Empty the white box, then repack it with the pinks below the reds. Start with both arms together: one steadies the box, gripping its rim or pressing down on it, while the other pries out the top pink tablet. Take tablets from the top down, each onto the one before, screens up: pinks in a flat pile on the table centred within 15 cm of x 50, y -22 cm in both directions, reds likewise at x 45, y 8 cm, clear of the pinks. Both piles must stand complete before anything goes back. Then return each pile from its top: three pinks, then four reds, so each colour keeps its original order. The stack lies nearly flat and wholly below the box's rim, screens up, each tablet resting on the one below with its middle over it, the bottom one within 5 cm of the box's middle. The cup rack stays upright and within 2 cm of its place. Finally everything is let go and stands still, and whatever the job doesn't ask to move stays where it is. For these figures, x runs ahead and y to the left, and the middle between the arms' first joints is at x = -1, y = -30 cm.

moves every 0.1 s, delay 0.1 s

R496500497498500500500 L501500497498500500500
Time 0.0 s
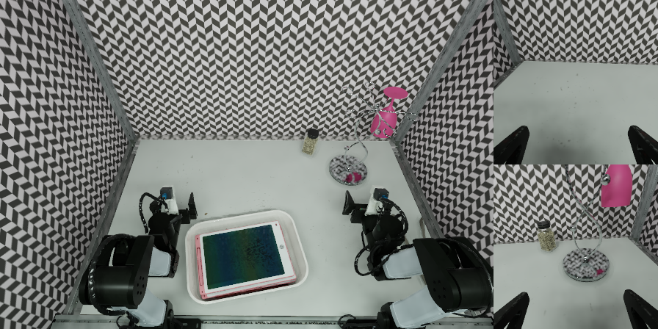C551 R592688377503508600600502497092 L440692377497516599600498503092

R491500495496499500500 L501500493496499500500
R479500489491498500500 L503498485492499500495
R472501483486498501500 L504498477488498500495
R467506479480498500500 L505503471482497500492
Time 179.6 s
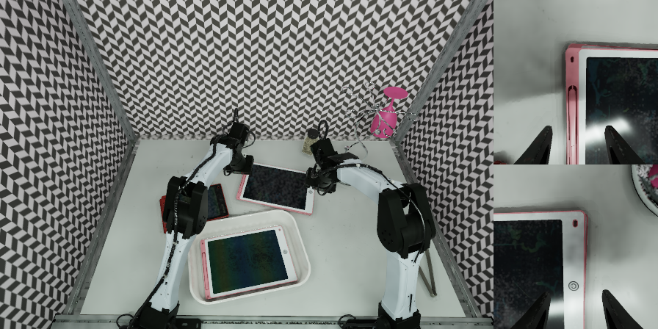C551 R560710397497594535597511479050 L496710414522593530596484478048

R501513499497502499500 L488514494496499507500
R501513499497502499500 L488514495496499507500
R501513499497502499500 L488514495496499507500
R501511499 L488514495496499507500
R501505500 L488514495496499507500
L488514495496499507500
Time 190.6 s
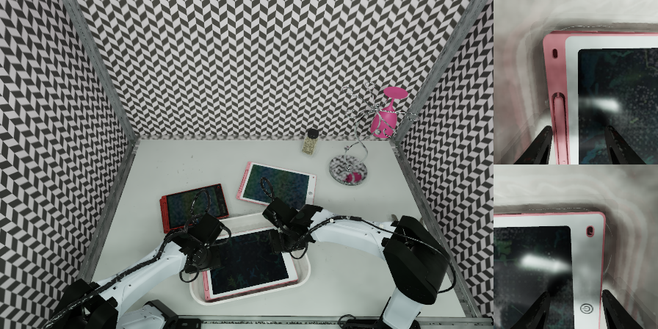C551 R526715341488598517597508521050 L468714328507598520597489520048

R498504501503499498500 L491504504502498506500
R504495501502499496500 L485494500500498507500
R510486500501500494500 L480486497499498509500
R511467500500500495500 L480468496499498509500
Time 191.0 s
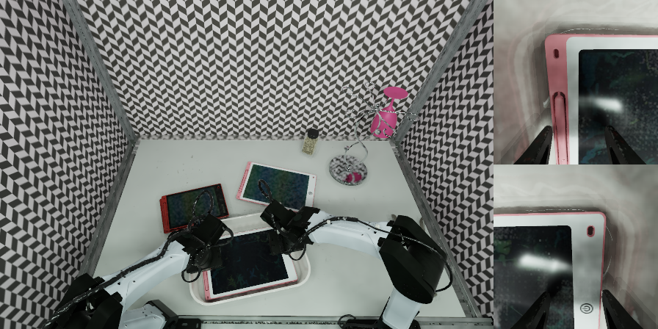C551 R526716342490598519598505521050 L468714328505598520597491521048

R512451500500500495500 L480453495499498509500
R516444504501501496500 L481448501498499509500
R520445508501502496500 L481453505497500509500
R527463514500503496500 L482470514496502510500
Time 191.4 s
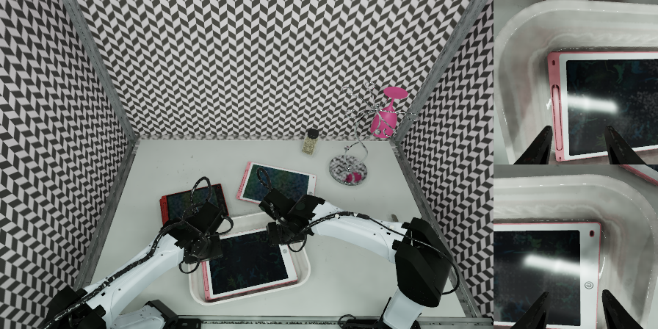C551 R524701344489597521598507521050 L470699332507597525597488520048

R531478519499505495500 L485485520495505510500
R529490516499504495500 L488495519495505509500
R524494518499503497500 L492499524497506507500
R520498522500503498500 L496499529499507505500
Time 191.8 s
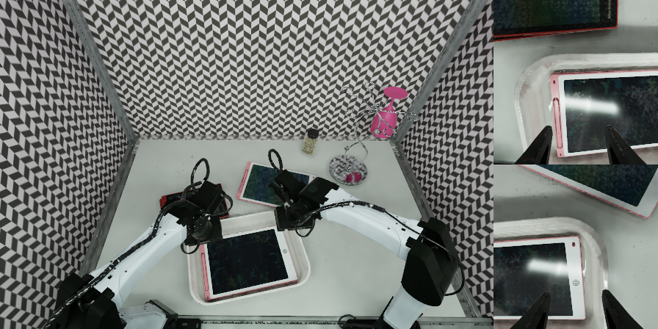C551 R530694351490597523599507514050 L470692341504597524598491518048

R520500527501504499500 L499500537500507504500
R515503519 L498500527500506503500
R512505519500501499500 L499500528501506502500
R512504522500502500500 L499499531501506502500
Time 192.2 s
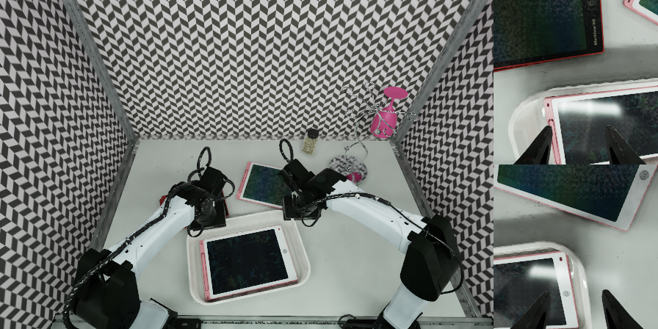C551 R535692358491596525599507508050 L472693351505597525599491512048

R513503529501503501500 L501499540501506502500
R516503533501504502500 L502501544502507502505
R515504532501504502500 L503501542501507502505
R513504531501504502500 L502501542501507501500
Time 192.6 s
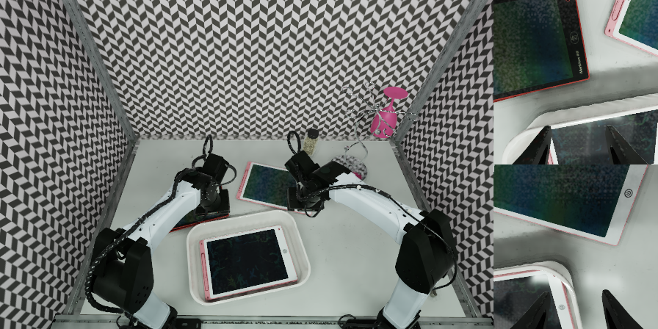C551 R539693366491596527600509502050 L475692364509596527599489506051

R512504531502504502500 L502500543501507501500
R513503531502504502500 L501502542501507501500
R514503532502504502500 L502502541501507501500
R515505532502504501505 L503505540500508501500
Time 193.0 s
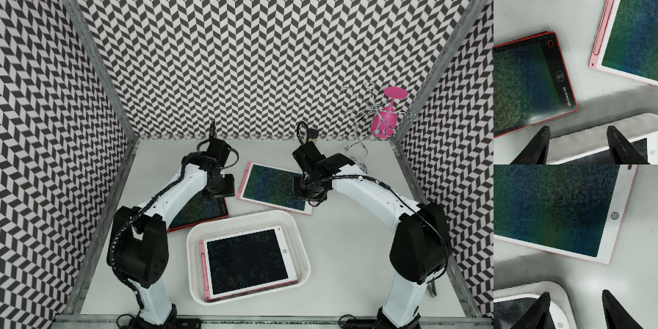C551 R543693376490595530599512496050 L479692379513595529599486500052

R515508531501504501505 L504507539500508501500
R515510528501504501500 L504510537499507501500
R516514525501505501500 L505516533498507502500
R518518523501505501500 L507520531497507502500
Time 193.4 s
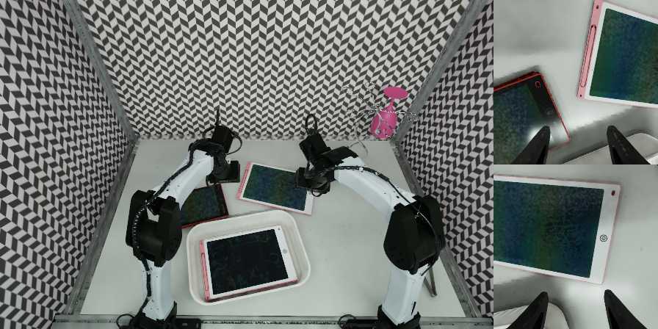C551 R548694386491594533599513489054 L484692394518593532598483492052

R518520523501505501500 L507524528496507503500
R519526520500505501500 L509529524495508503500
R518530517499505500500 L509532520495508503500
R517531513499505500500 L509533516495507503500
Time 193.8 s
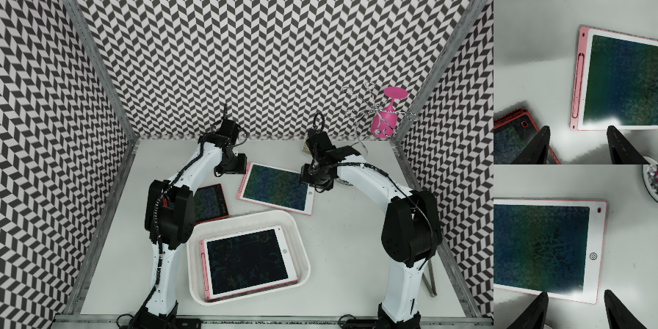C551 R553699393492593535597515483054 L490698406522592532597482485052

R514529508498504499500 L504527509495505504500
R512528505498503499500 L502525506495504504500
R510526504498503499500 L501522503496504504500
R510526503498503499500 L500522503496504504500
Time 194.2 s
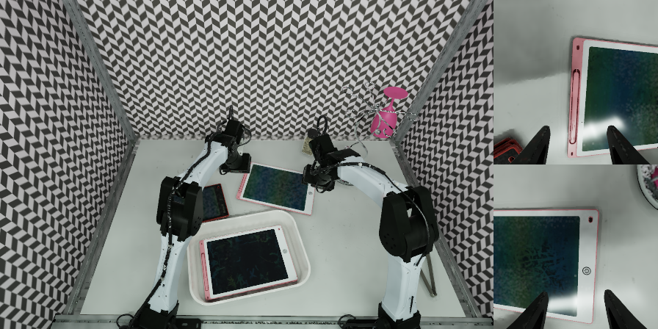C551 R556704396493593536597515479054 L494704412524592530596482480052

R510525501497503499500 L498523501495503504500
R510523501497503499500 L497521500496503504500
R510520500497503499500 L496519498495502504500
R509520499497502499500 L495518497496502504500
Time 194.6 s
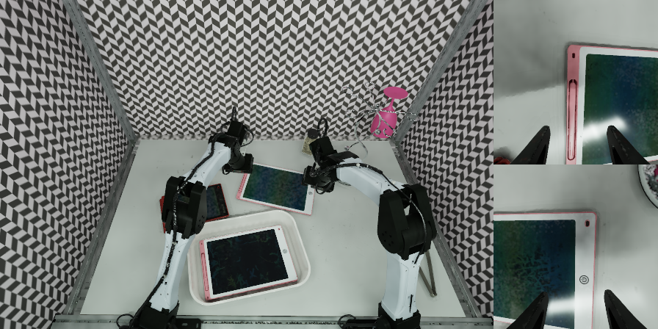C551 R557708397494593536596515478054 L495708414524592530596482478052

R508521497497502499500 L495518497496502504500
R508523496497502498500 L494520496496501504500
R508523496497502498500 L494520496496501504500
R507519497497502498500 L494519496496501504500
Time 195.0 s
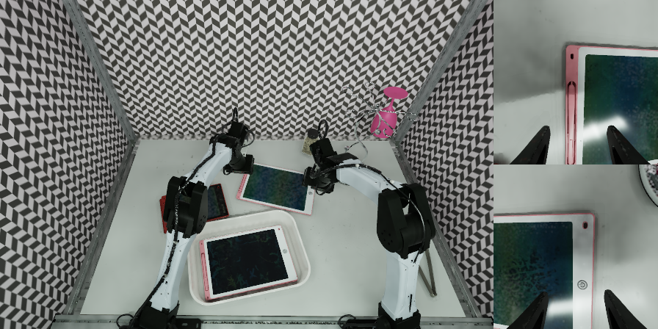C551 R558710398494593536596515477054 L496710414524593529596482477052

R507516497497502498500 L493517496496501504500
R507513497497501498500 L493516495496501504500
R507513496497501498500 L493515496496501504500
R507513497497501498500 L493514496496501504500
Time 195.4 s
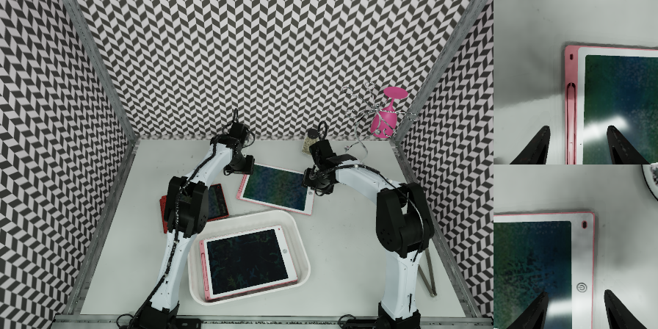C551 R558712398494593536596515477054 L496711415524593529596482477052

R507512497497501498500 L493514496496500504500
R507513496497501498500 L493513496496500504500
R507512497497501498500 L493511496497500504500
R507512497497501498500 L492511496497500504500
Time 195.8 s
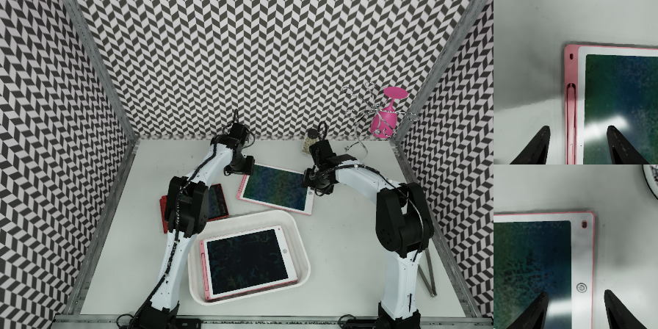C551 R558712398494593536596515477054 L497711415524593529596482477052

R507512497497501498500 L492511496497500504500
R507511497498501498500 L492512496497500504500
R507511497498501498500 L492512496497500504500
R507510497 L491512495496500504500
R507510496498501498500 L491512495496500504500
R507510496498501498500 L491512495496500504500
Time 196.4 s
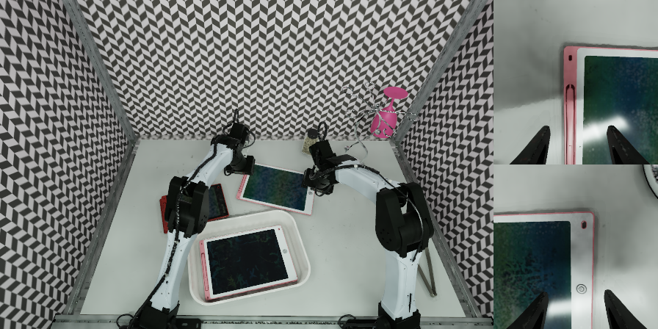C551 R558712398494593536596515477054 L497711415524593529596482476052

R507510496497501498500 L491512495496500504500
R507509497498501498500 L491512495496500504500
R507509497498501498500 L491512495496500504500
R506508497 L491512495496500504500
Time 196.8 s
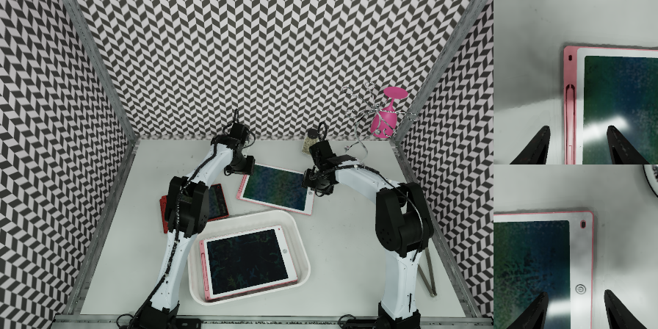C551 R558713398494593536596515477054 L497711415524593529596482476052

R506508497 L493509495497500504500
R506508497 L495505497498500503500
R506508497 L497500499
R506508497 L497499501
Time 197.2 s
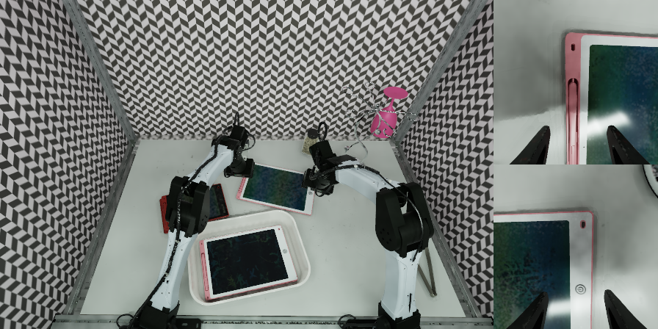C551 R558713398494593536596515477054 L496714413522594525596484476052

R506508497 L498499501
R505507497 L498499502
R503504498 L498499502
R502502499 L498499502
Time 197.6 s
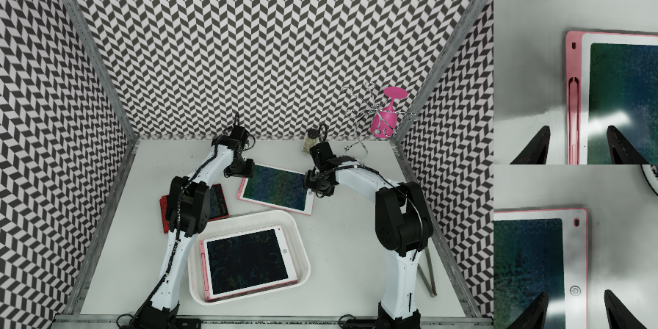C551 R560714397495594534596514476054 L496714413522594525596484476052

L498498502
L498498502
L498498502
L498498502
R501502500 L498500502
R500503500 L499501501
R499506500 L499505501
R499510499 L500509500
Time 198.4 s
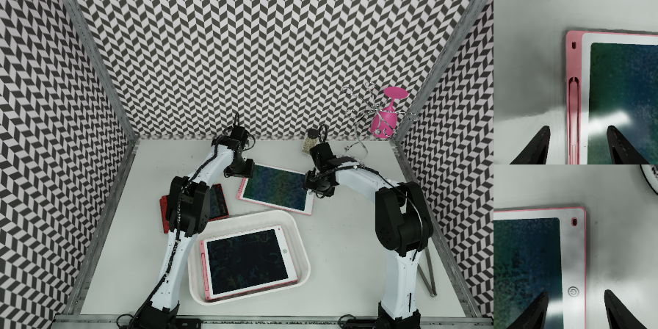C551 R560715397496594534596513475054 L496715413522594525596484476052

R498514499 L500515500
R498516499 L500519499501499501500
R497514500 L500516500
R497511501 L501513502
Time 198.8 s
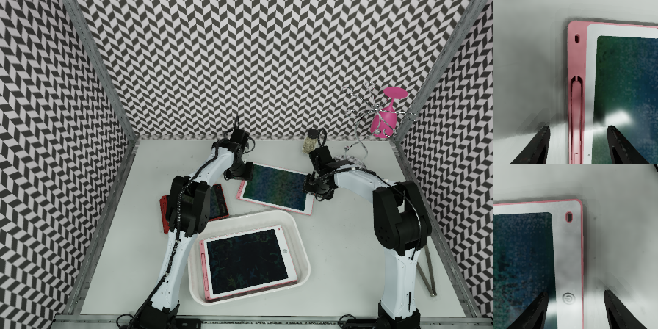C551 R560719397496594534596513475054 L496718412522595524596484476052

R496512499 L501512500
R495513497 L502512497
R493513496 L504512494
R491512497497499500500 L506511493
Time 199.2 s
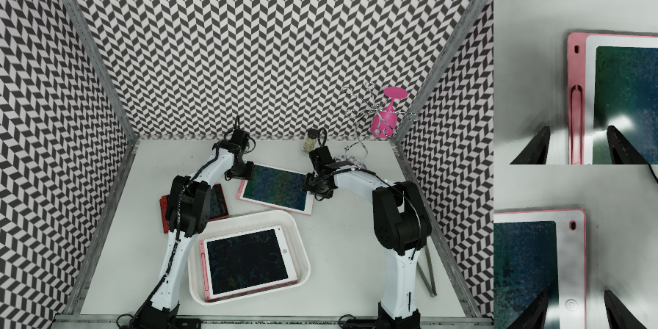C551 R560719398496593537596514475054 L496718414522594528596485476052

R487512497497499501500 L510511491
R483511499497499501500 L514510490497500500500
R479510499497499503500 L517510489497500499500
R477510499497498503500 L519510489497500498500
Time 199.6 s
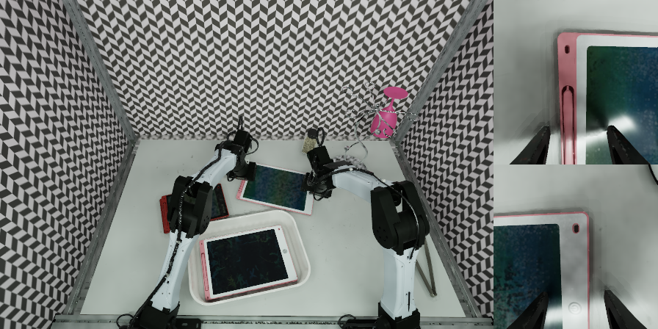C551 R559719399498592538596512475054 L498718413521594528596487474052

R473508499497497506500 L522509489496501496500
R469505500498496508500 L525508488496502494500
R466502500499494511500 L529506487495504491500
R459499501501492514500 L535505484494505489500
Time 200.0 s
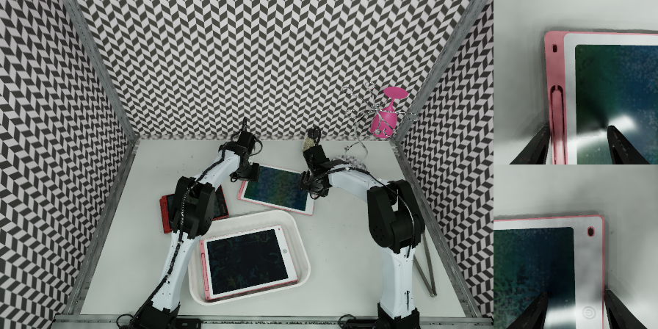C551 R557719400499592539596512475055 L501718412521594529596487474053

R457494502502491516500 L538501483494506487500
R455490503503491518500 L540497482493507485500
R456480503503491519500 L538485482493507484500
R456469502503490520500 L536474483493506482500
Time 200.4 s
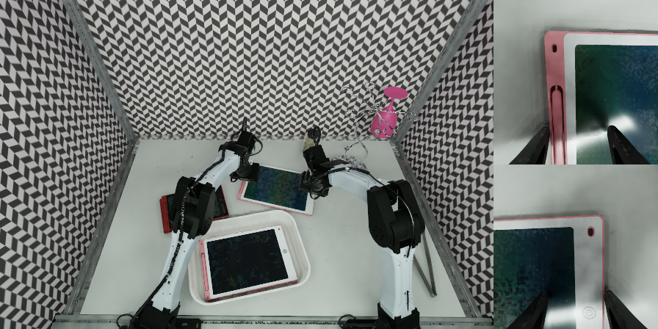C551 R557719400499592539596512475055 L501718412521594528596487474053

R454455502503489522500 L532458482493505481500
R451440502504488522500 L527444484495503479500
R452441503505488520500 L528449487497503481500
R454444506508489519500 L530457487498504482500
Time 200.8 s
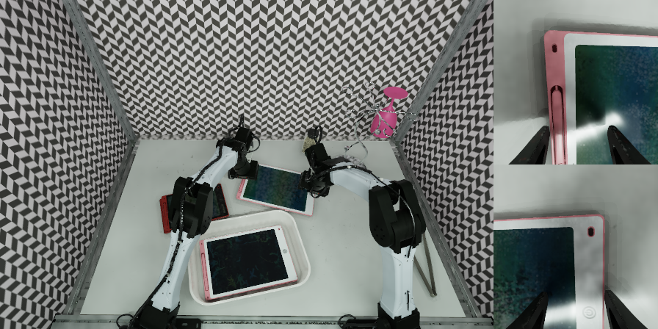C551 R556717399494594535596516475055 L499715411524594523595482476053

R451437506508488519500 L526444486500502481500
R452443506508488518500 L528446487501503482500
R447432507509486519500 L521432486502500480500
R449441505509487518500 L524439487503502481500
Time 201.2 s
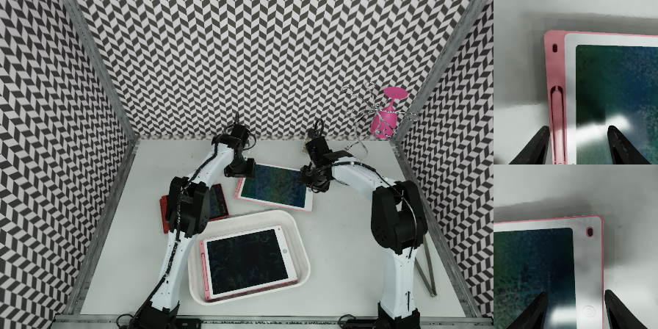C551 R554710400490593534595519476055 L497711410525595521596479480053

R445435501509484518500 L519436483502500480500
R448443499508485516500 L523448484502502481500
R444436497508483517500 L517445481501500481500
R447442497508485517500 L521453484501501482500
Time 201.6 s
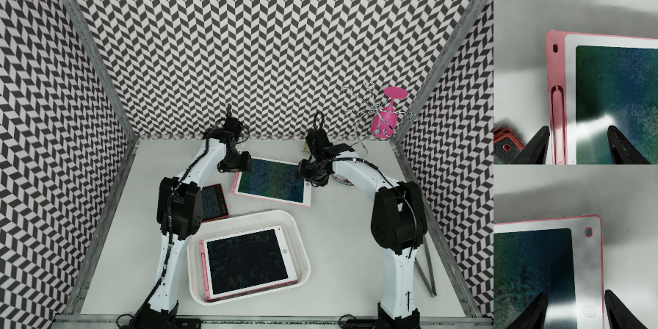C551 R551704401486593535595522480055 L493701409528593524596475484053

R446442491507484517500 L518452477501500482500
R445444483506482517500 L515451470501500482500
R448447484506483516500 L519455473502501483500
R449448478507483516500 L519455472504500483500
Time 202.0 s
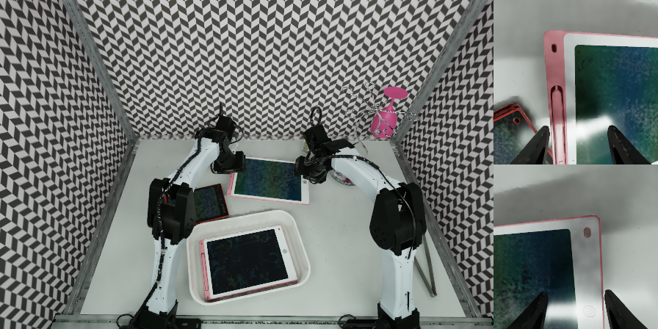C551 R547699400482593533596524484055 L489696403529593523596473490053

R450451472507484516500 L518461467505499484500
R449456462506483516500 L515468457504499485500
R450463456505482515500 L514468456505498485500
R455466469505485515500 L520467473508500485500
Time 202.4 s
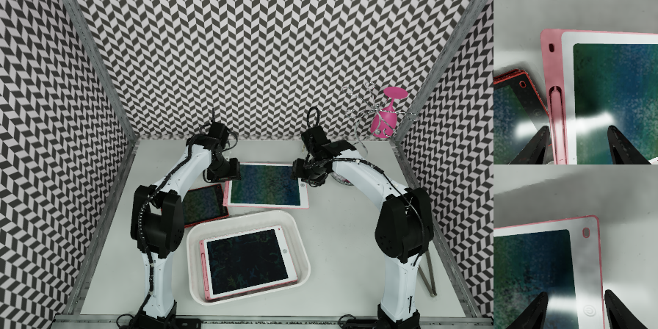C551 R543694392479592532596525490055 L485693391529593522596471495053

R456469471505485515500 L520469475508499486500
R457470469505485515500 L519473474509499487500
R458471471505486515500 L519476476507500487500
R456469468505485515500 L516474473508499488500
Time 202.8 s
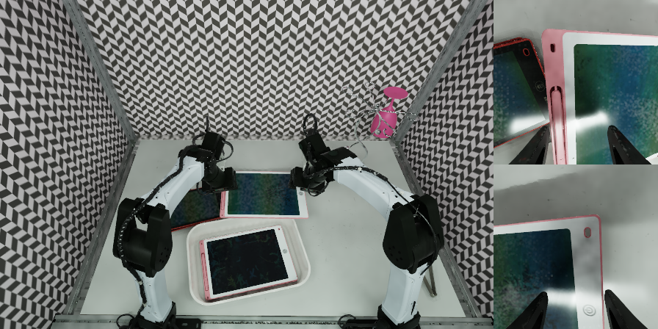C551 R540694383477593529597525495055 L482692380530593523595470499053

R455467468505485516500 L514473473509498488500
R456469472505486516500 L516477477508499489500
R456469469504486516500 L514476475507498489500
R456470467504486516500 L513477473507497489500
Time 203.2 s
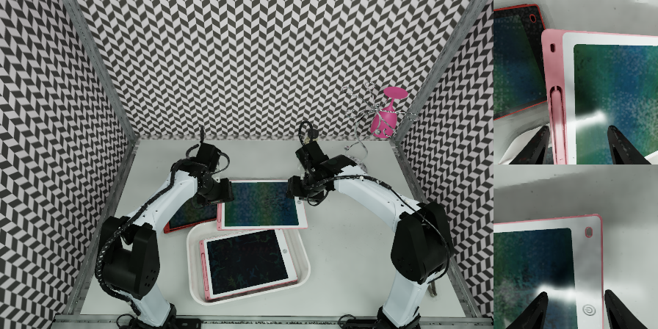C551 R538694375476593527597525500055 L480691370529592525595469503053

R458471471504487516500 L514481476506498489500
R457471468503487516500 L513480474507498490500
R457470467503487517500 L512480472507497489500
R458472470503488517500 L513483476506498490500
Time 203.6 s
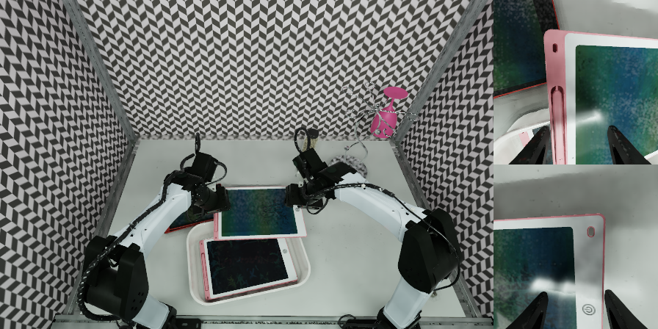C551 R535694367475594525597524505055 L478690361528592526595470507053

R457471468503488517500 L511482474506498489500
R457471466503488517500 L510483472506497489500
R459472471502489517500 L512486476505498489500
R458471468502488517500 L511485473505497490500
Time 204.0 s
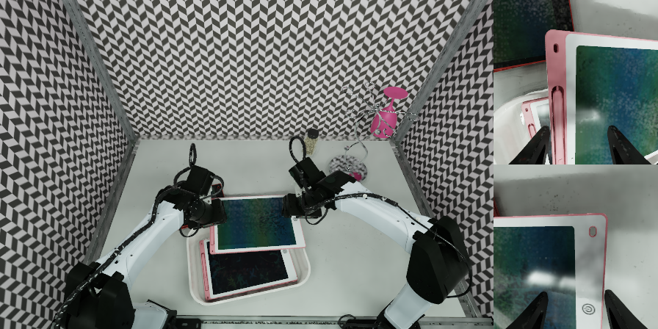C551 R532694358474594523596524511055 L475689350526592528595470511053

R458471467502489517500 L511485472505497489500
R460473469502489517500 L512488475504498489500
R459473469502489517500 L511488476504497489500
R461474473502490517500 L513489480505497489500
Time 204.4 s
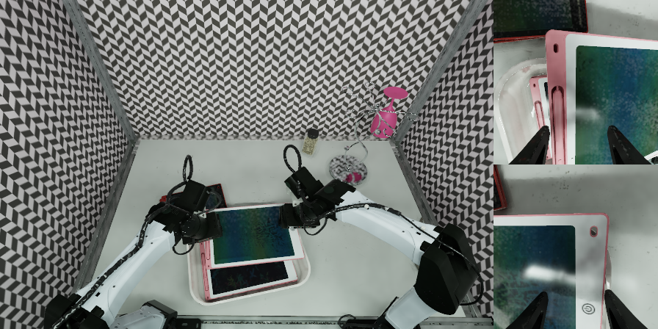C551 R529694350472594520596525515055 L472688340524592530594471514053

R461475473501490517500 L513492480504498489500
R463474479502491517500 L514490487505498489500
R464475483502492517500 L514491492505499488500
R465477484502493517500 L515493495505499488500
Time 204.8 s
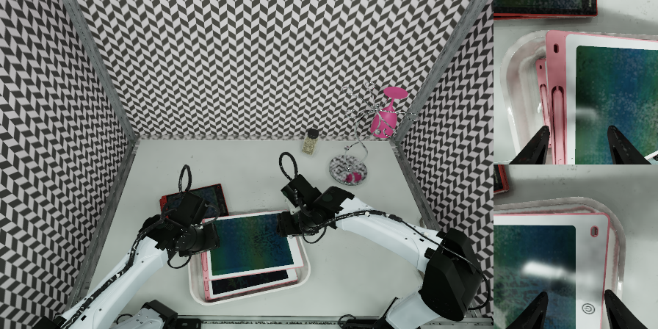C551 R528694345472594518595525518055 L471689333523593530594471517053

R465478485502493517500 L515494495505499489500
R466478486503493517500 L515493497505499489500
R467476488503493517500 L515492499506499489500
R467477490503493517500 L515494501506500489500
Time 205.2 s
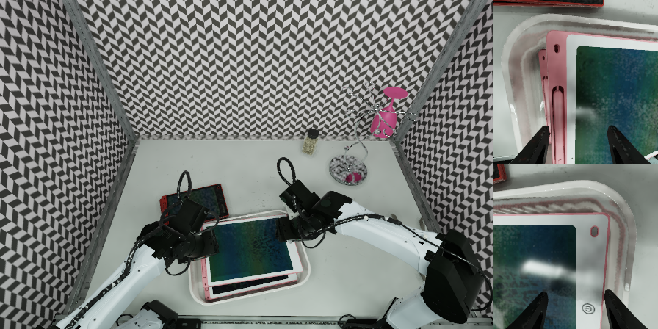C551 R527696341472595517595525519055 L470691329523593530594471519053

R468478492503493517500 L515495502506500489500
R468479493503494517500 L515496504506500490500
R469477493503494516500 L516493506506500489500
R470475494503494516500 L517491508507500489500
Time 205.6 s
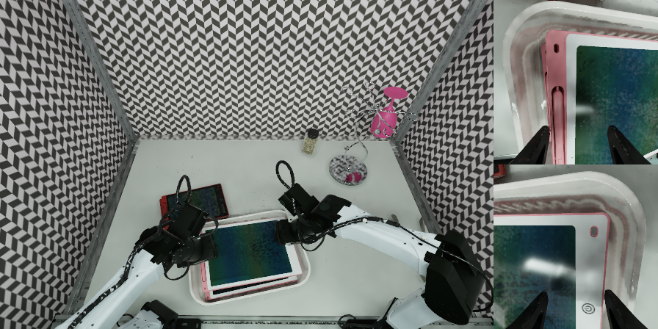C551 R526698340471594517595525520055 L470693327523593529594471520053

R471474494503494516500 L517489509507500489500
R471474495503494516500 L517488509507501489500
R471474494502494516500 L517488510508501489500
R471473494502494516500 L517488510508501489500
